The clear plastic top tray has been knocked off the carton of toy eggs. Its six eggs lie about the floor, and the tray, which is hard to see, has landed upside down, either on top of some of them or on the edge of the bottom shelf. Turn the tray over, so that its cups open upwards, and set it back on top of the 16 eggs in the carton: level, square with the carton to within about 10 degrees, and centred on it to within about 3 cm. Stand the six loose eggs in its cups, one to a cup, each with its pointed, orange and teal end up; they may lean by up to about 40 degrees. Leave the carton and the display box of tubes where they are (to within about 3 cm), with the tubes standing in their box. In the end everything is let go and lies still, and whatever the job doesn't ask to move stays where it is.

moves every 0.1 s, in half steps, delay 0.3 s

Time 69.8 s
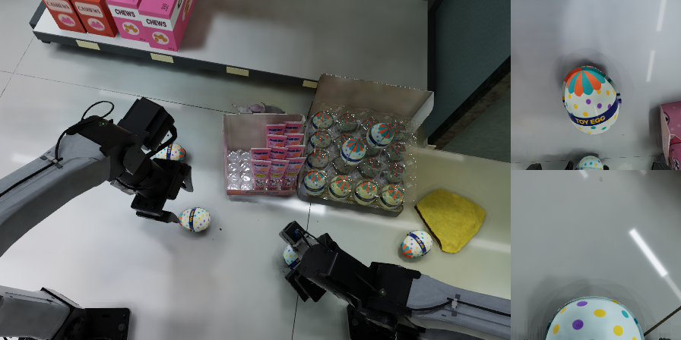C567 R530693286460582541571500570074 L473674308539591487530501596066

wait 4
R499498502502500501494
R499498502502500501494
R499498502502500501488
R499498502502500501488
R499498502502500501488
R499498502502500501488
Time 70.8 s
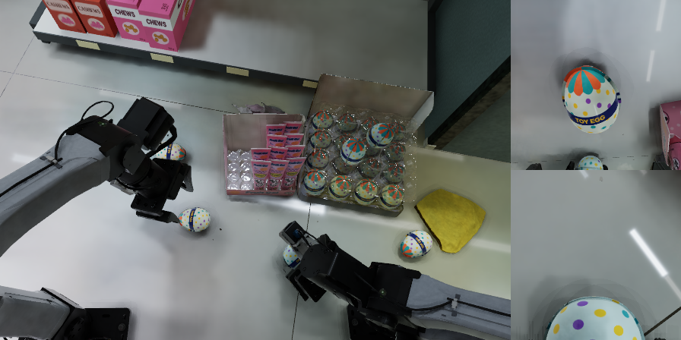C567 R530693286460582541571500570066 L473674308539591487530501596066

R499498502502500501488
R499498502502500501488
R499498502500500500488
R501498503500500500494
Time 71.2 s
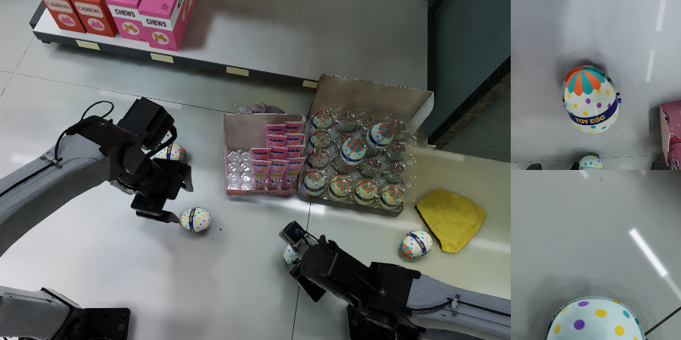C567 R530693286460582541571500570049 L473674308539591487530501596066

R499498502500500500494
R500498500500500500494
R500498500500500500504
hold
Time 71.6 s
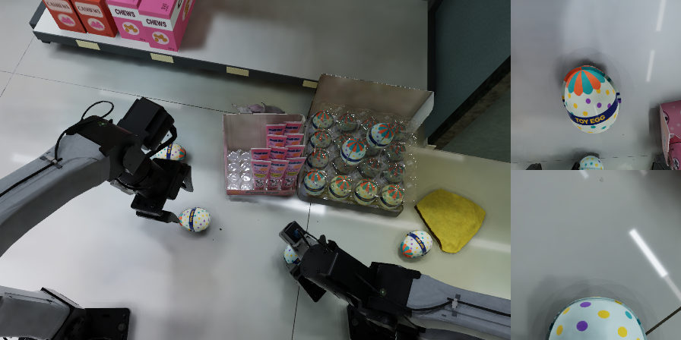C567 R530693286460582541571499571047 L473674308539591487530501596066

hold
R502482496
R503466493
R507436508493518510500
R516416523485536518500
R528416539474562528500
R534422546466576537500
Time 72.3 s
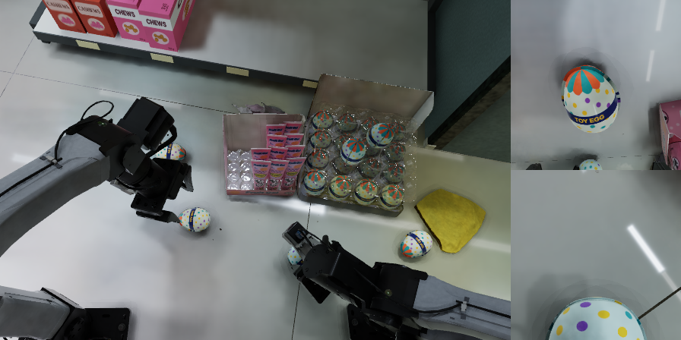C567 R532691285462584540571498570047 L473674308539591487530501596066

R539436546461584542500
R539442544461586544500
R539446544462588546500
R539448546463588549500
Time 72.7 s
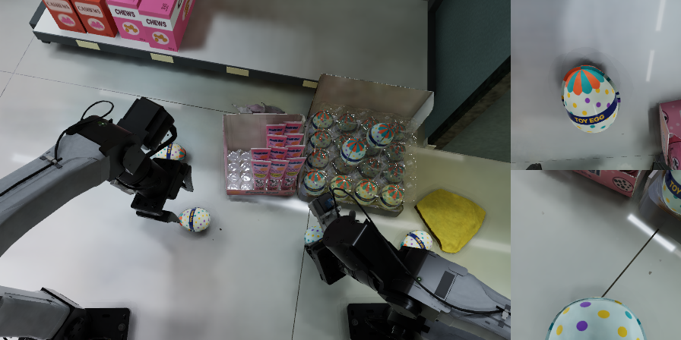C567 R539678292468584543590512543047 L473674308539591487530501596066

R539450546464588552500
R540456547464586552500
R540458549464586556500
R541460551467584558500
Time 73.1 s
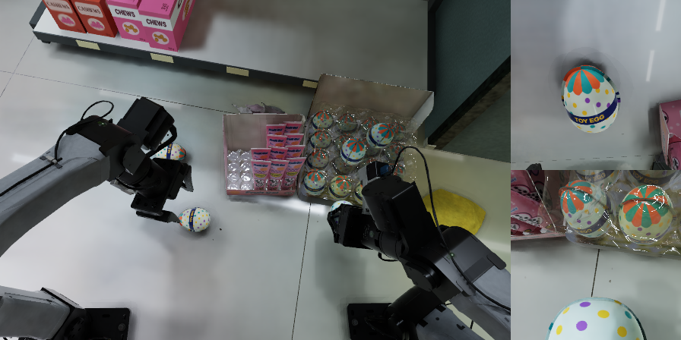C567 R549668301473585545593535491047 L473674308539591487530501596066

R542462554469584563500
R542466554469582565500
R542466558471580570500
R541468560472578573500
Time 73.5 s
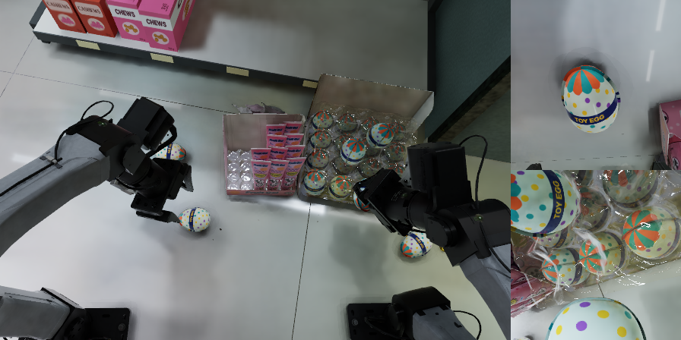C567 R559662310474586545566549443047 L473674308539591487530501596066

R540470562472574577500
R539470564473572580500
R538476567472570586500
R536480571473568589500
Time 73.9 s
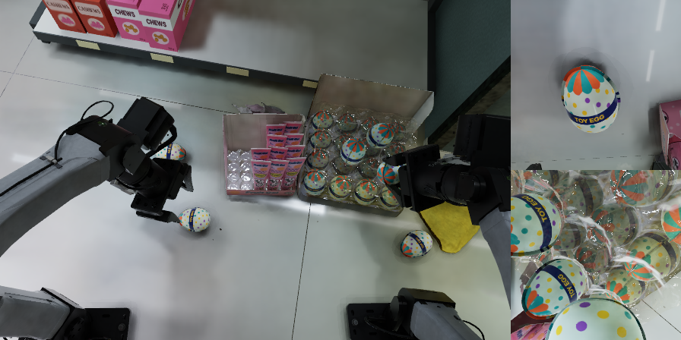C567 R570657321469583546516552416047 L473674308539591487530501596066

R530490575472560591500
R525498575474554591500
R512516567476542583500
R501528555479532576500
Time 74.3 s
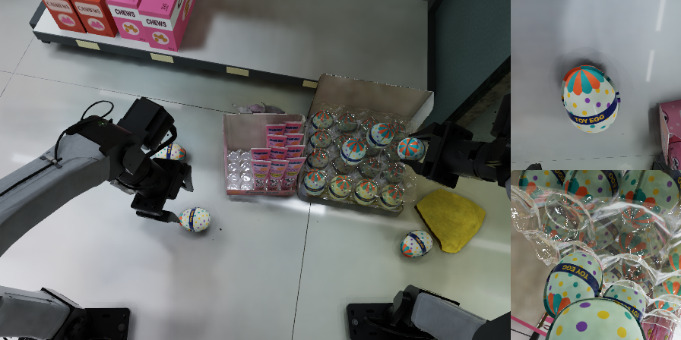C567 R579655332458576550464536414047 L473674308539591487530501596066

R491532533484518554500
R489532515490510537500
R487534501494504524500
R485546493494502519500
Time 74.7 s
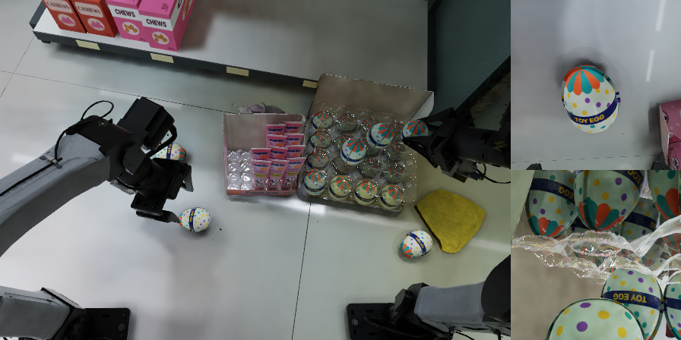C567 R584659343445564553437511423047 L473674308539591487530501596066

R487542490490500517500
R488530488491500516500
R487518490492500514500
R487516490494500513500
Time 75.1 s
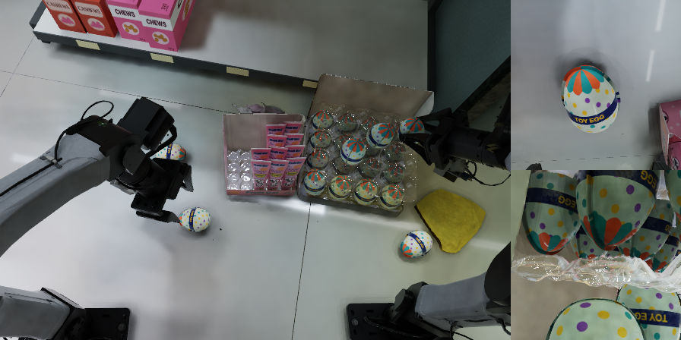C567 R584663346442560555435506425047 L473674308539591487530501596066

R487516490494500513500
R488516488494500513500
R491512491495500511500
R495508496497500507500
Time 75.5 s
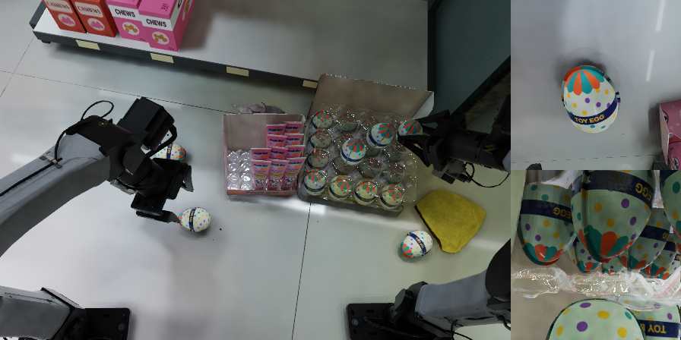C567 R584664346441560555435505425047 L473674308539591487530501596066

R498504499
hold
hold
hold
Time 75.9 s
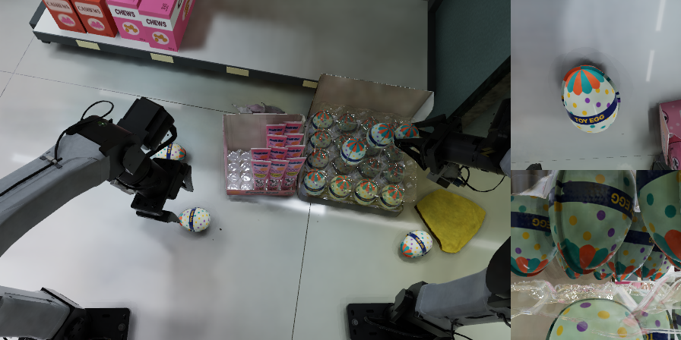C567 R583666345439558553434500424047 L473674308539591487530501596066

hold
R500502500500500500520
R500500500500500500520
R500500500498500499512
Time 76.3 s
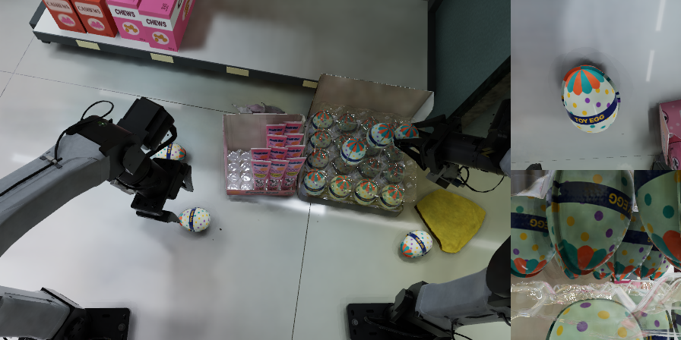C567 R583666344438558553434499424047 L473674308539591487530501596066

hold
hold
hold
hold
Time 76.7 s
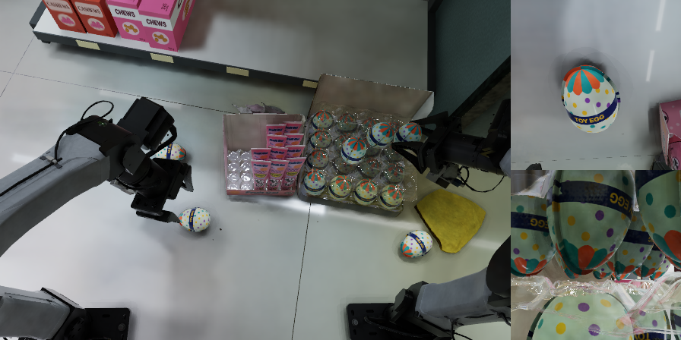C567 R583666345438558553434499424066 L473674308539591487530501596066

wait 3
R509482495
R516466490
R529432485507500494500
R537404482514496489500
R538402473532482459500
R538410469548468432500
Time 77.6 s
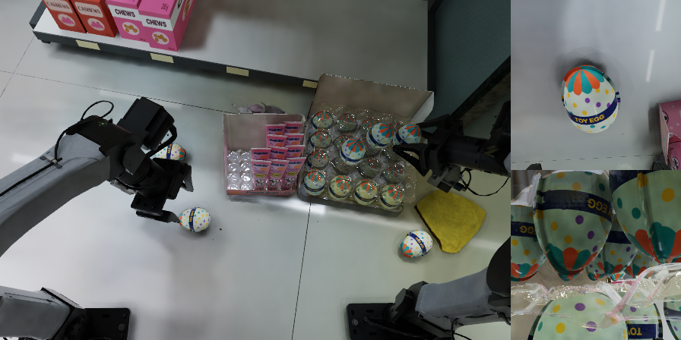C567 R583665342437559550434492426066 L473674308539591487530501596066

R533434460550456413500
R534452458548450403500
R537464457543444399500
R538470456537442398500
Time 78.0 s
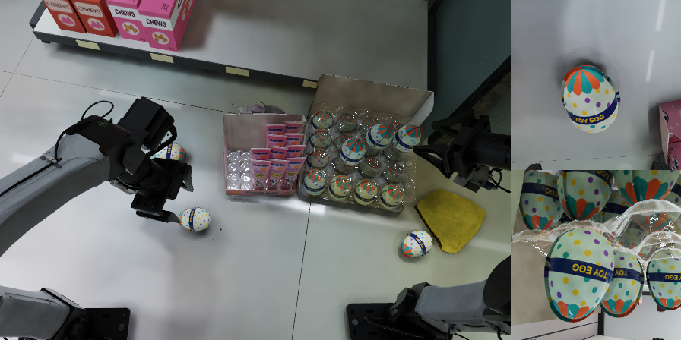C567 R588653336443564551439508421066 L473674308539591487530501596066

R538472454531438398500
R538472454527436396500
R539472452523434396500
R538472449518434396500
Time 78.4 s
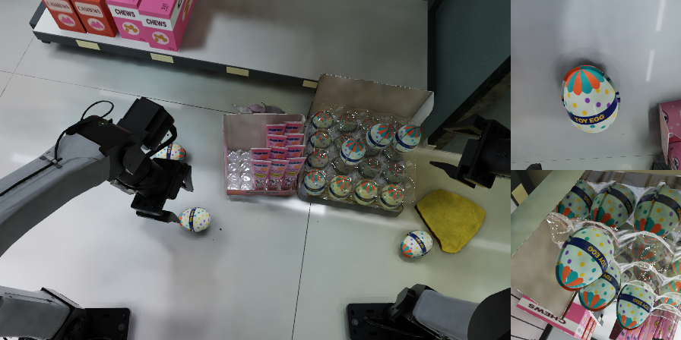C567 R591649328461576551473543414066 L473674308539591487530501596066

R537476447509434399500
R534480445502432398500
R533486442494432401500
R533488440489434403500
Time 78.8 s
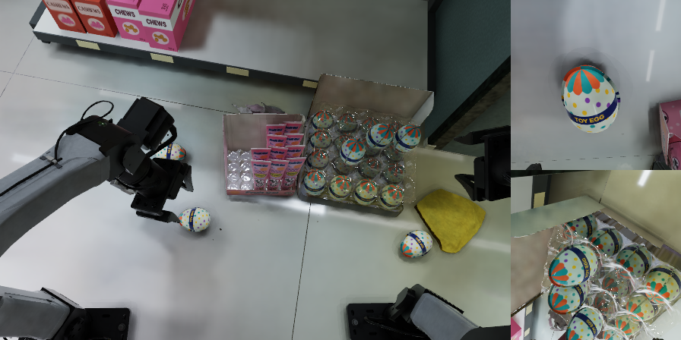C567 R597645321485584552522554419066 L473674308539591487530501596066

R532492444485440412500
R529492450482446419500
R525496459482456437500
R520498465484466449500
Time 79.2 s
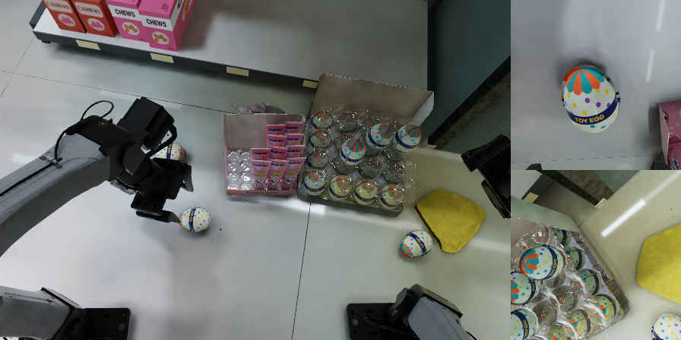C567 R601641313508585551567534434066 L473674308539591487530501596066

R513502477489478466500
R507504484492486479500
R502504490495492487500
R501504494497494492500
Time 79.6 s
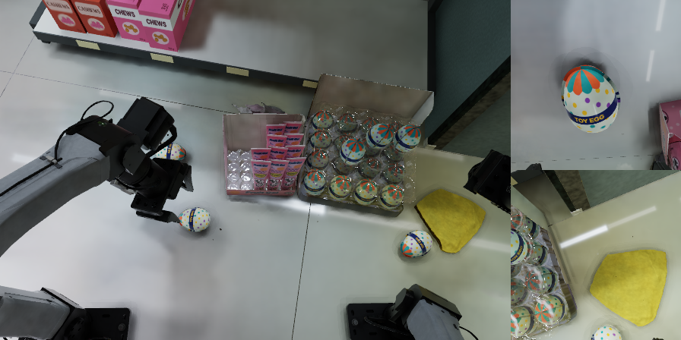C567 R605640307523584549585507448066 L473674308539591487530501596066

R499504493498494495500
R499504493498496495500
R498502495
hold
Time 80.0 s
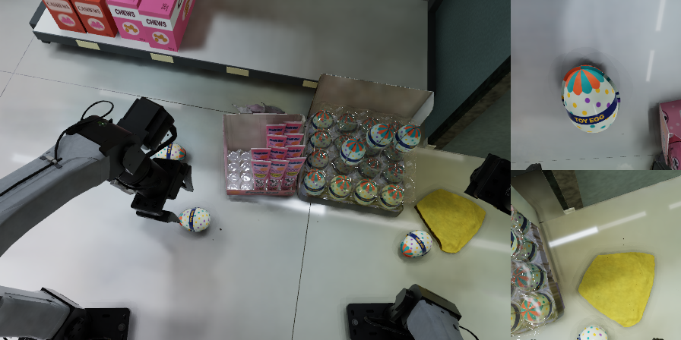C567 R606640307525584548587502451066 L473674308539591487530501596066

hold
hold
hold
hold
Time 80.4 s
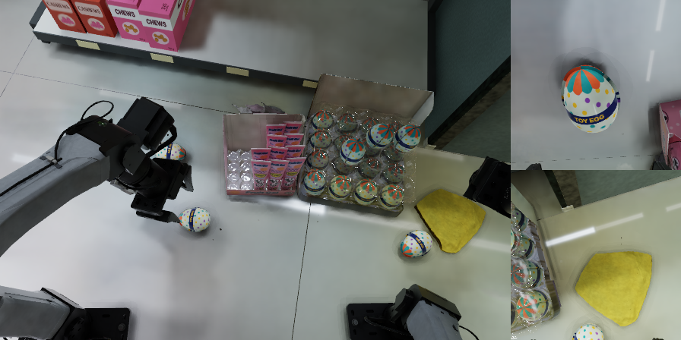C567 R606640306526584548588500452066 L473674308539591487530501596066

L502518496500492500508
L506536492498484499508
L508564482496478500500
L505586469490474502500
L503584469489478506500
